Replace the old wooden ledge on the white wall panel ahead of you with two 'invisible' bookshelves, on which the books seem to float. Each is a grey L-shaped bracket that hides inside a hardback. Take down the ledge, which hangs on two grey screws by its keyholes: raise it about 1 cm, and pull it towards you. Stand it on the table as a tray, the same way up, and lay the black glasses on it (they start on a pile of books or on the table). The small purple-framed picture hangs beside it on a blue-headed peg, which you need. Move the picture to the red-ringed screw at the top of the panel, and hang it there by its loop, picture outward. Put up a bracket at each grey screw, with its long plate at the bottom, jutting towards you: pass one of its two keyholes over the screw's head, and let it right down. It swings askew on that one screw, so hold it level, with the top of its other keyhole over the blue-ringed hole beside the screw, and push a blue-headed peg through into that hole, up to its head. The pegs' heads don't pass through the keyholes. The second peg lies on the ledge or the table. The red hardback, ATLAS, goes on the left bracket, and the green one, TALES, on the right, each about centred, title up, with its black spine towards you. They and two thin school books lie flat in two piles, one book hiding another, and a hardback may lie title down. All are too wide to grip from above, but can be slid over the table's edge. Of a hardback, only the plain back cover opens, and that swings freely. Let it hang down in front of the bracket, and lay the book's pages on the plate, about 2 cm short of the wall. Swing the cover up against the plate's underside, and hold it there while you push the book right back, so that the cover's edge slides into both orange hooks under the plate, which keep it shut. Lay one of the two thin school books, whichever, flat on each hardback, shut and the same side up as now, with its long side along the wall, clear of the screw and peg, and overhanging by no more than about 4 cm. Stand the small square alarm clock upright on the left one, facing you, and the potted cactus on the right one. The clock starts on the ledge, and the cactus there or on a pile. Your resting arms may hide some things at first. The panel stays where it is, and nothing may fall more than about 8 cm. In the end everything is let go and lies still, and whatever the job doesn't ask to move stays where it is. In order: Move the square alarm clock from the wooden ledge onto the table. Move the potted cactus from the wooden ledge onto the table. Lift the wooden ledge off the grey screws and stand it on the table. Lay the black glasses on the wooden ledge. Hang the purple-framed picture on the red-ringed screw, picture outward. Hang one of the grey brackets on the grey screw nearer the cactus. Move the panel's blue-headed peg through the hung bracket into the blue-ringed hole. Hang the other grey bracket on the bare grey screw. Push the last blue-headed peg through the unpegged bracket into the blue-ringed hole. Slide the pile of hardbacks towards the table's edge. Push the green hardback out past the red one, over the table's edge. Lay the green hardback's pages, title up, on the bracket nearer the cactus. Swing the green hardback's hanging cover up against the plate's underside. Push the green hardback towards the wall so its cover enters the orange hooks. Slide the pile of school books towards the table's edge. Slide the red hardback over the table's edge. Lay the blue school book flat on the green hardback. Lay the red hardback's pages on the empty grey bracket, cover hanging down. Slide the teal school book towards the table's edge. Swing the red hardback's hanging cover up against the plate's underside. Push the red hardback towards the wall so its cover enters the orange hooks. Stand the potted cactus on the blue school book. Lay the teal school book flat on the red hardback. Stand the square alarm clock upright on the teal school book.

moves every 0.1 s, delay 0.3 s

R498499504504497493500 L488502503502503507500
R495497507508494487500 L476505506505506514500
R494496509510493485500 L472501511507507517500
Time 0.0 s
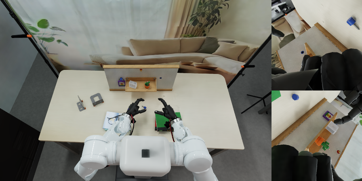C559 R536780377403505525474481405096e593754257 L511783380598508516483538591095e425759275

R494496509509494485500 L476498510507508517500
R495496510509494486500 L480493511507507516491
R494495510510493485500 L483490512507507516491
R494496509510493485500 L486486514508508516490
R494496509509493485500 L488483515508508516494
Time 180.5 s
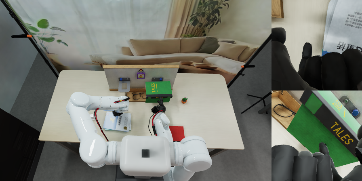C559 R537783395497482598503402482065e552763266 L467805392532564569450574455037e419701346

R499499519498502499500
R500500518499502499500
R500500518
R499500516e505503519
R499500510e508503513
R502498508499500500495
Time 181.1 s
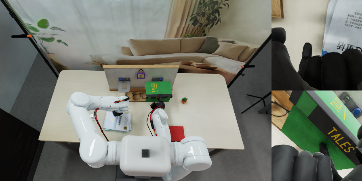C559 R537783403501485599500401485065e549764273 L467805392532564569450574455037e419701346

R503497507499500500495
R504497505500500500492
R504498502500500500491
R505498502500500500491e509502503
R506497502500500500491e510502503
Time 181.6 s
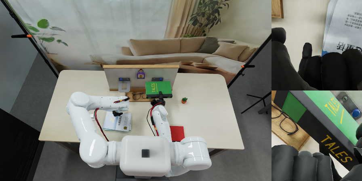C559 R538782407502486599500401486059e551765279 L467805392532564569450574455037e419701346

R506495502501499499491
R505495503501499500491
R505497502500500500491
R502497501500500500491
R500498501501500500491
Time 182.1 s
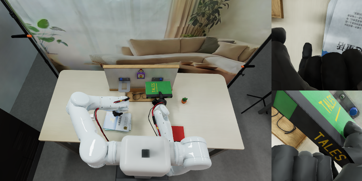C559 R541782408501486599500401486039e553765280 L467805392532564569450574455037e419701346

R500499501501500500491
R499500500500499500491
R499500500500499500492
R500500500500500500495
R500500500500500500505
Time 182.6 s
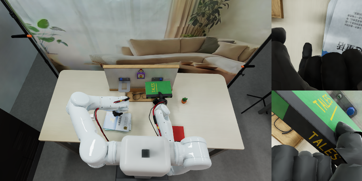C559 R542781409502486599500401486028e553765280 L467805392532564569450574455037e419701346

hold
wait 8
R499500503
R499500506499502500500
R499501507
R498501508500502500500
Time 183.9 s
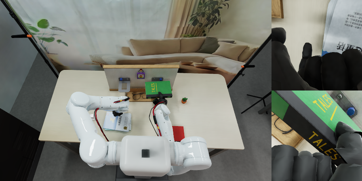C559 R541781409501486599500401486027e553765281 L467805392532564569450574455037e419701346

R499500505
R500500504499502500500
R500501504
R500501504e503500506
R500501504e504501506
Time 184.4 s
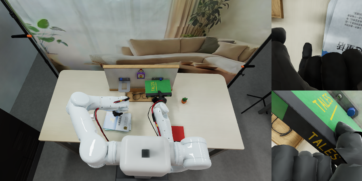C559 R541781412505487599499401487027e552765284 L467805392532564569450574455037e419701346

R500501504500501500500
R500501503499502500500
hold
hold
hold
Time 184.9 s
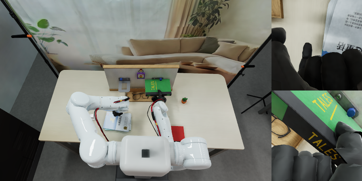C559 R541781414507488599500401488027e552765286 L467805392532564569450574455037e419701346

hold
R500501502
R500501502500501500500
R500501502500502500500
R500500503
R501500502
R501500502
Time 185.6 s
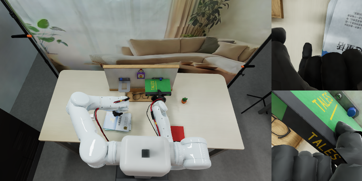C559 R540781414508488599500401488027e551765287 L467805392532564569450574455037e419701346

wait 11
R499501500500501500504
R497501500
R495501499500500500514
R493501498500500500510
R492501498500500500518
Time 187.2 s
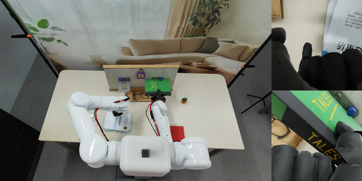C559 R540781414510488599499401488027e550765287 L467805392532564569450574455037e419701346

R494502497500500500517e506501501
R496502498500500500507e507501501
hold
hold
hold
